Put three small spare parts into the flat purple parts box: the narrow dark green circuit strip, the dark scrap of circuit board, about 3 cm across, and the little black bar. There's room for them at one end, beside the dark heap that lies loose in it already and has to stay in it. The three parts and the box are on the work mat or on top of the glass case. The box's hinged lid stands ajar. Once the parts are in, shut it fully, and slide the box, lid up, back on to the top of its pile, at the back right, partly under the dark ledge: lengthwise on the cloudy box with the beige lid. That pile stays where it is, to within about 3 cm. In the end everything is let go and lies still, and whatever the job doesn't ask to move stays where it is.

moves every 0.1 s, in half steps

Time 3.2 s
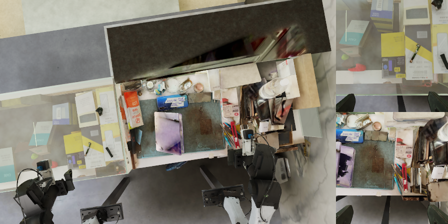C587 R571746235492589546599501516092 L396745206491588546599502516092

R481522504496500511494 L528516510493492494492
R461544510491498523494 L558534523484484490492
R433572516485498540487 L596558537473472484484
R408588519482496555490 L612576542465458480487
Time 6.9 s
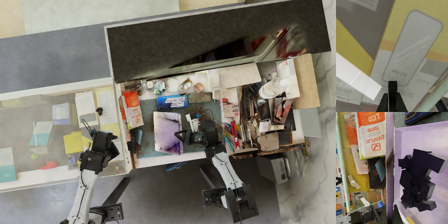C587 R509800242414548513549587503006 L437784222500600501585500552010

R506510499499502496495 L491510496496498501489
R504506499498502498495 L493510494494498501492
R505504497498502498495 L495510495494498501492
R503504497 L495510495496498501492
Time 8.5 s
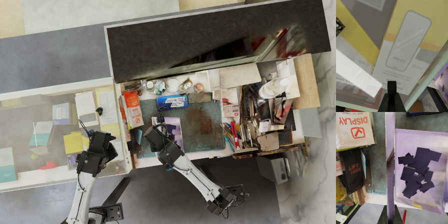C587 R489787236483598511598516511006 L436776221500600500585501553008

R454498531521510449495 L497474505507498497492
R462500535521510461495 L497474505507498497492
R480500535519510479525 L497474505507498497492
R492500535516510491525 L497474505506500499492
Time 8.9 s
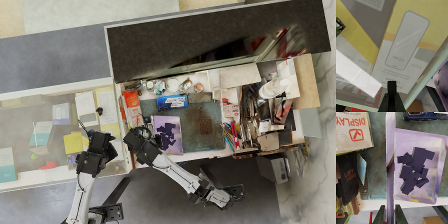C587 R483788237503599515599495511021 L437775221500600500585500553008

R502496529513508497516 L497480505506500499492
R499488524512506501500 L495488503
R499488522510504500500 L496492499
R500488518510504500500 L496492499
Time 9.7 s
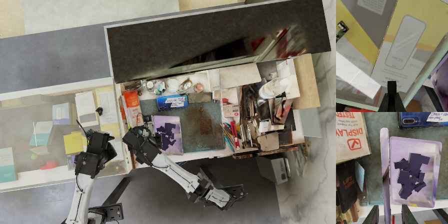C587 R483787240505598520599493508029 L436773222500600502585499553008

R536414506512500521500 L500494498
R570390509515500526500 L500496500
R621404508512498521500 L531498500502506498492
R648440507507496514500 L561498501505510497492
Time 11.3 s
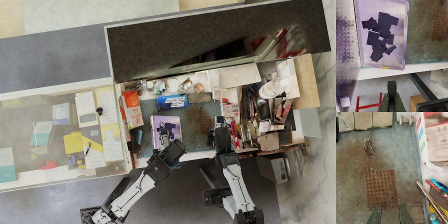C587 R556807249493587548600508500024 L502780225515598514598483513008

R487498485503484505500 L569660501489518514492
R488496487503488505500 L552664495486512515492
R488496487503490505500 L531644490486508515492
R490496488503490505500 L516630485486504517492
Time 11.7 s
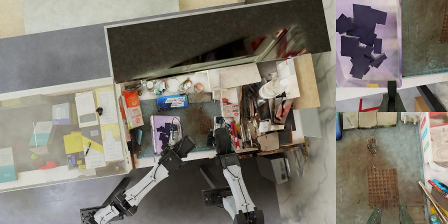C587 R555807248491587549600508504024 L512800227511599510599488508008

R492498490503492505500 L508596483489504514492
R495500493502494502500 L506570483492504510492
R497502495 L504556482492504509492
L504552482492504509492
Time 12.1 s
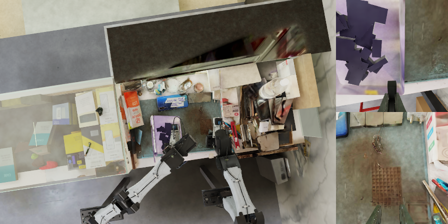C587 R554807247488586549599510508024 L512804227510599509599489508008

L504552480492504509492
L504552482492504509492
L502546482494504509492
L501532488495502505492
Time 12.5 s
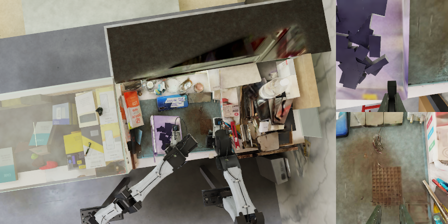C587 R554807247487586549599510508024 L513810225507600506600493507008

L501512496
hold
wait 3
L501514496497496505492
L500528490492494510492
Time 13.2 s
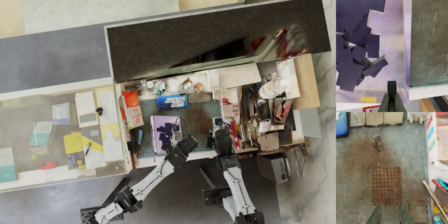C587 R554807247487586549599510508024 L513813224505600504600495507008

L504534493492494509492
L507530495497494505492
L510516502
L511510504
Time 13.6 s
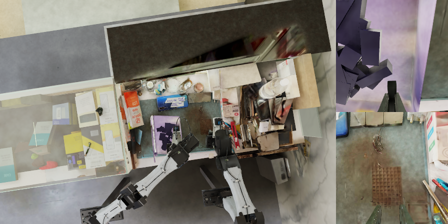C587 R554807247487586549599510508024 L512820223500600500600500508008

L511502506
L509496506
L507492506502496498514
L507488504503496497509
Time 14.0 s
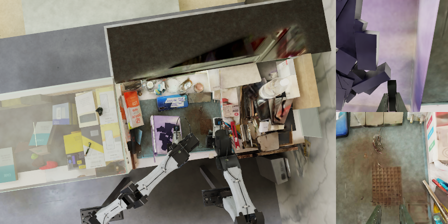C587 R554807247487586549599510508024 L513821223500600500600500508015

L507490504503496497506
L505490503
L505490503
L505490503
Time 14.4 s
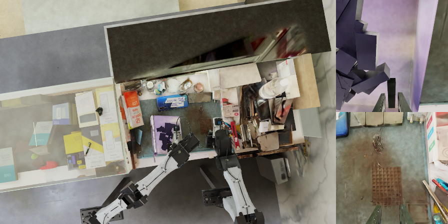C587 R554807247487586549599510508024 L513820223501600500600499509017

L504492501
L502494500
L500496500
L497466497
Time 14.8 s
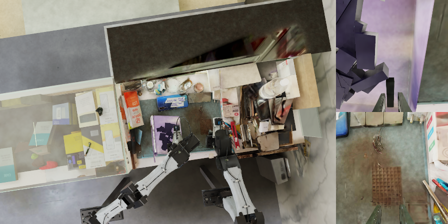C587 R554807247487586549599510508024 L513820223501600501600499510017

L493436494502502498500
L487384493510502492500
L483342494516502483500
L462310498521506480500
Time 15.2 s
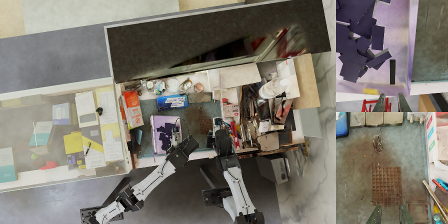C587 R554807247487586549599510508024 L512806222505600504599495509017

L439306499520512482500
L408338501519520490500
L381370511515524495500
L350408513509526504500
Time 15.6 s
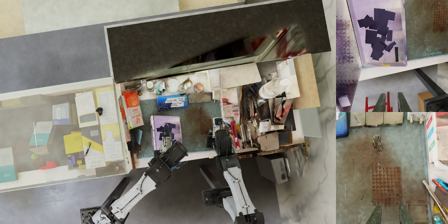C587 R554807247487586549599510508024 L500779223514598514599486501017

L334432509504530509500
L328462502499530512509
L327480497496532511509
L326490493494532511509
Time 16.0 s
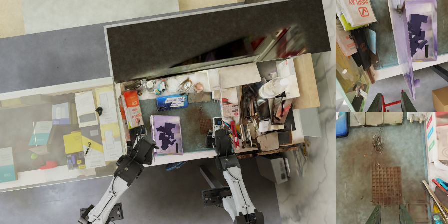C587 R554807247487586549599510508024 L472772225509599513599492492027

L328490492494532511505
L331490488496534509508
L333490487496536509506
L331490486496536509507
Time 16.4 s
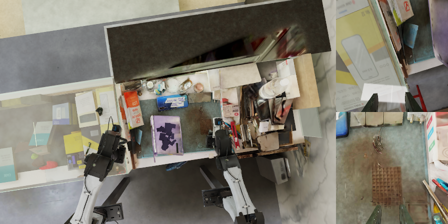C587 R554807247487586549599510508024 L443771226504599509599498483037

L333492487496536509505
L337502485494536511508
L340510484492536510506
L394532481486530507500
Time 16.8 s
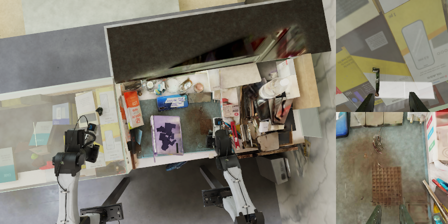C587 R554807247487586549599510508024 L419771227501600508597501474045

L441554481481524504500
L479552483482518500500
L490538488486512499500
L491522492492506498500
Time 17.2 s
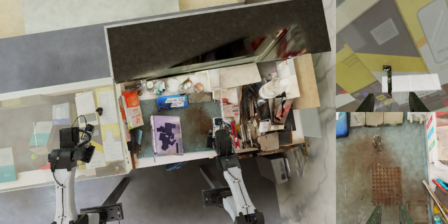C587 R554807247487586549599510508024 L413776225500600501594500466045

L491514492494504499500
L491514492494502499500
L491514492494502499500
L493514492
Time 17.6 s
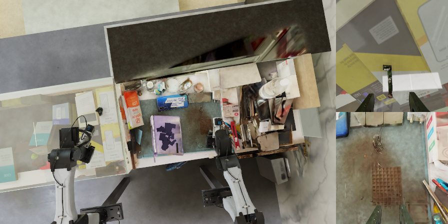C587 R554807247487586549599510508024 L412777225500600499593500464045

L495510497
L498506500
hold
hold
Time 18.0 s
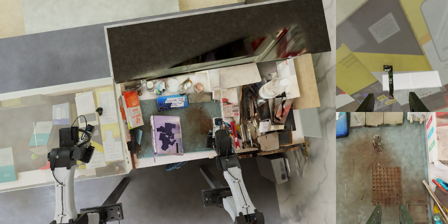C587 R554807247487586549599510508024 L412778224500600498593499464045

hold
L497516497
L493532494500498500500
L496538491
L497528493
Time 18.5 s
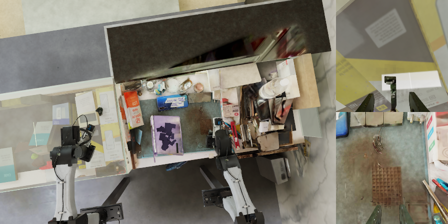C587 R554807247487586549599510508024 L411784224500600498594499465045

L501512494
L501512494
L501510494
L501510494
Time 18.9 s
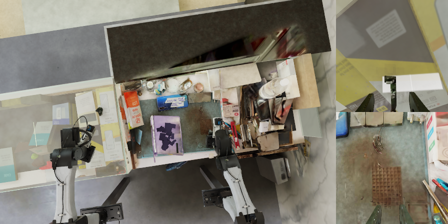C587 R554807247487586549599510508024 L411784224500600500594500465045

L501510494496500499460
L501510494496500499460
L499510494496498501477
L499508494496498501491
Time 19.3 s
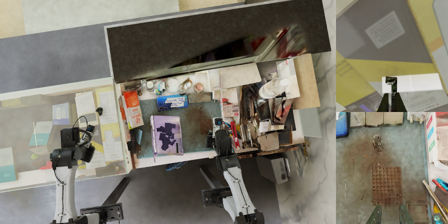C587 R554807247487586549599510508024 L411784224501600500594499465010

L499508494496498501491
L499508494496498501491
L499492494
L501476494
L516444501506500501491
L532412515520498502491
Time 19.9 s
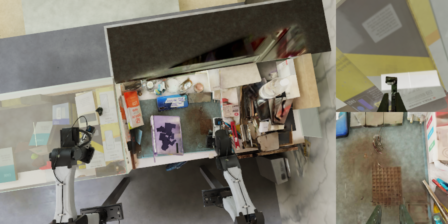C587 R554807247487586549599510508024 L411782223501600497594498465010

L583416524523492497491
L634434525520484492491
L665454521517478487491
L672466521514470483491
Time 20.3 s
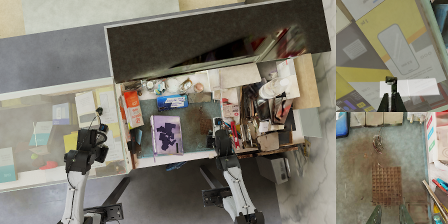C587 R554807247487586549599510508024 L428774227502600505594500465010

L672478521511466480491
L673486525509464479491
L675486525509464479491
L675484523509464479491
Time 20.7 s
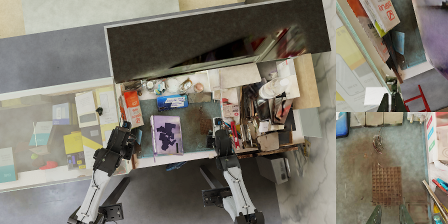C587 R554807247487586549599510508024 L458774231508599511597494477010

L673484523509466477491
L673486523509466477491
L668506520507466477491
L664526517507464479491
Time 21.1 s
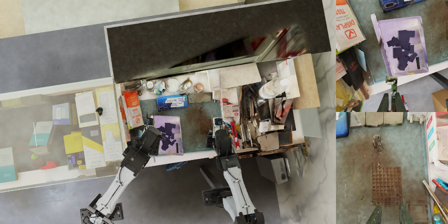C587 R554807247487586549599510508024 L483775235515598516598487487010

L645562513502464482491
L627588511501466486491
L591614505495470495491
L564636497489476504491
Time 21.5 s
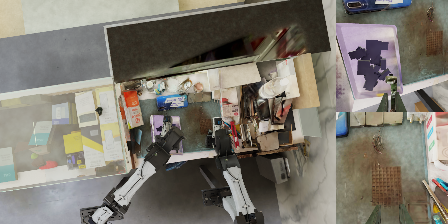C587 R554807247487586549599510508024 L507792239521596520597478502010

L538638494485484511491
L524626493487490514491
L519594496489494514491
L520568500491496514491
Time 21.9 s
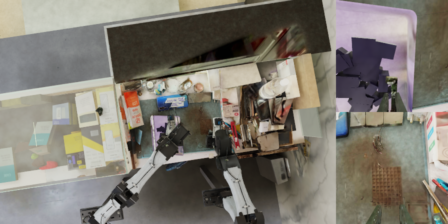C587 R554807247487586549599510508024 L509814239513599511599486508010

L523542505496498507491
L528524510
L522508503506500499491
L517508498
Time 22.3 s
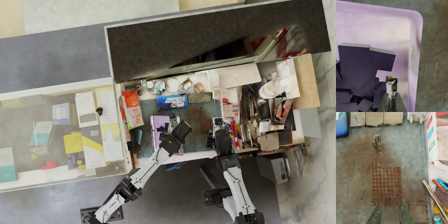C587 R554807247487586549599510508024 L511817240512599510599487509010

L513510495
L510510490
L508510490
L508510490
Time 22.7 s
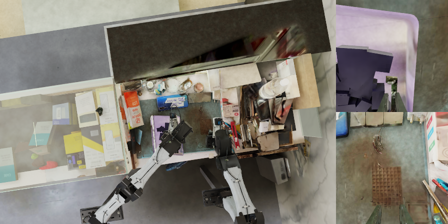C587 R554807247487586549599510508024 L511817241512599511599487509010

L508510490
L508510491
L504510493
L500506498
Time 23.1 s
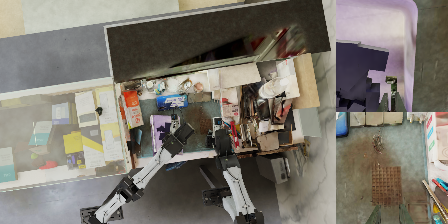C587 R554807247487586549599510508024 L513820239510599511599489508010

L497492503
L496486507
L496486507
L499486506
L499486504
L501486504
L502488502
L502486502
L502488502502500498514
L502488502502500498509
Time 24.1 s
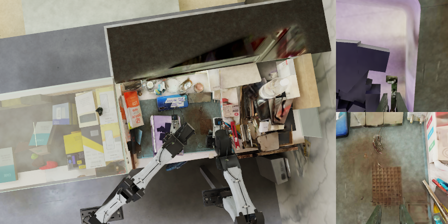C587 R554807247487586549599510508023 L513820239510599510599489508016

L502488502502500498506
L502488502
L502488502
L502488502
L502488502
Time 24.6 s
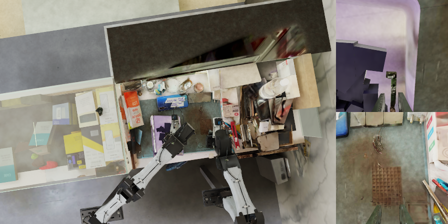C587 R554807247487586549599510508023 L513820239510599511599489508019

L502490502
L502492502
L497470497
L493446494
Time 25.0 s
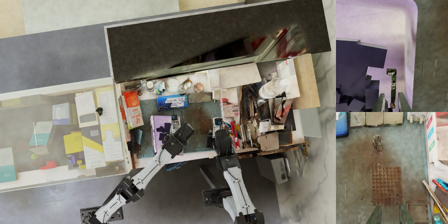C587 R554807247487586549599510508023 L512818238509599510599490508019

L491398496510500490500
L491362502520500482500
L469348501522494484500
L451358508521488488500
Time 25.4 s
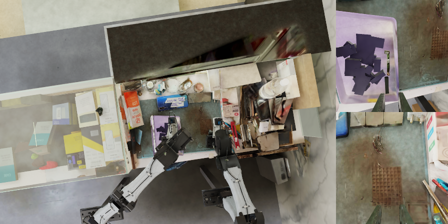C587 R554807247487586549599510508023 L510792237519596521598479507019

L421392524517478498500
L398418535513468507500
L374444544509462514500
L369450556514460513500
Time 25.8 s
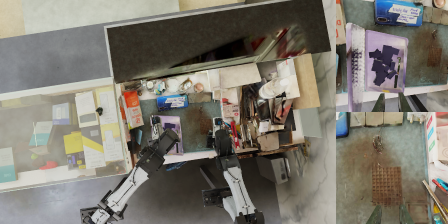C587 R554807247487586549599510508023 L494776242513594531596480520019

L358462559513462515513
L349474557509464516513
L343500552504466519516
L343518552500468520510
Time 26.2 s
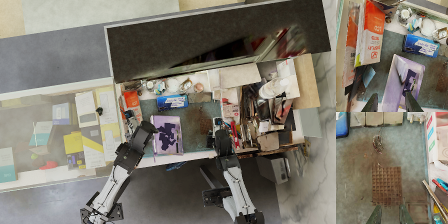C587 R554807247487586549599510508023 L470768251501592540591483538038

L348524551499470522514
L349520553500472520510
L348516551502472521514
L347516553502472521509
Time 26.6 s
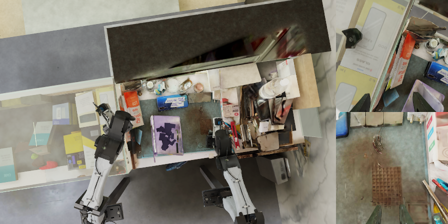C587 R554807247487586549599510508023 L445768259485591540583489555057

L353526554497474522513
L361538558495474522509
L407578541484484517500
L452604524475494513500
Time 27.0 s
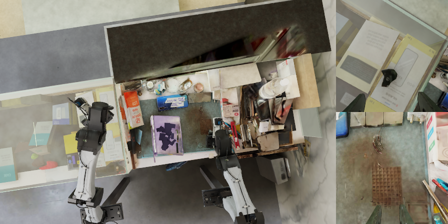C587 R554807247487586549599510508023 L426767265474588540575493566067

L485588513478502508500
L496568509483504504500
L499554506485504505500
L499552506487502503500
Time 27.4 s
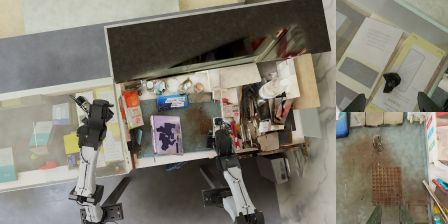C587 R554807247487586549599510508023 L425772266472589536575497566067

L499552506487502503500
L498550508487502503500
L499546506489502504500
L497530503493502503500
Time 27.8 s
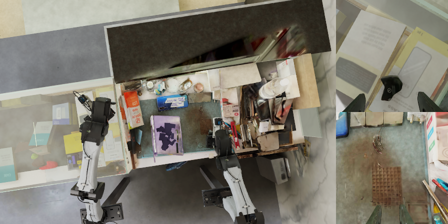C587 R554807247487586549599510508023 L425778267471590532576501565067

L498506502
hold
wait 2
L498514502497502497500
L496530501495506495500
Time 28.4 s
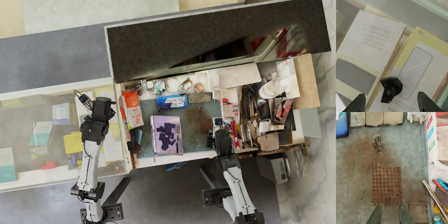C587 R554807247487586549599510508023 L424779267471590532577502564067

L496544501493504494500
L499542494493504494500
L500500500500500500500
L500500500500500500500
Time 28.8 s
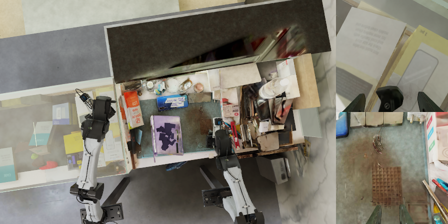C587 R554807247487586549599510508023 L424783268471591531577503564067

hold
hold
hold
hold
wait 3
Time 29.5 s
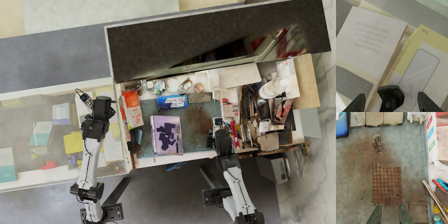C587 R554807247487586549599510508023 L424783268471591531577503564067

hold
hold
hold
hold
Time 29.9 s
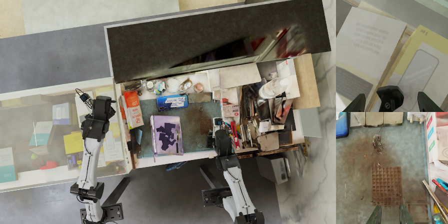C587 R554807247487586549599510508023 L424783268471591531577503564067

L501500494499502496487
L503502488497504493487
L504502489497504493460
L503502486495502493460
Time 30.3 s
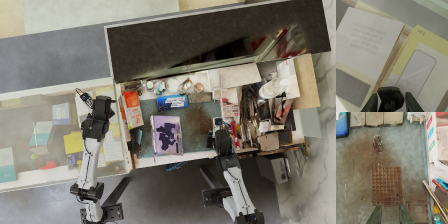C587 R554807247487586549599510508023 L424783269473591532578501563033

L499502484495502495463
L499500485495502497470
L499502484495502497470
L499500485495502495470
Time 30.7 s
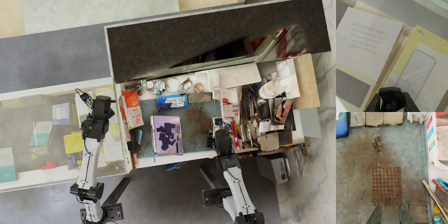C587 R554807247487586549599510508023 L424783269473591532578501563030

L505478487501500496490
L510456492507500497490
L549434482513508497490
L586412473522514494490
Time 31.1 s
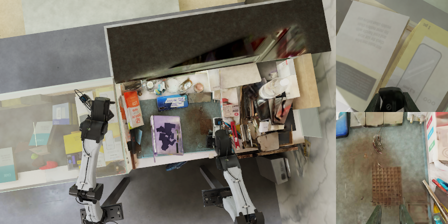C587 R554807247487586549599510508023 L425781265474592530579502562030

L627420450520524494490
L655436435514530493490
L662462424505532495490
L656480423499530494490
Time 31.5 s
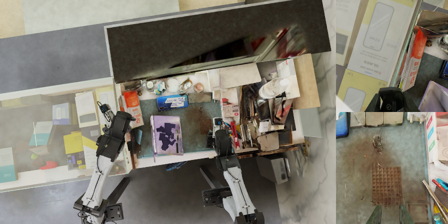C587 R554807247487586549599510508023 L448774255482591536589499546030

L652486420497530493490
L651482418497530493490
L651476416500530492490
L651474418500528492490
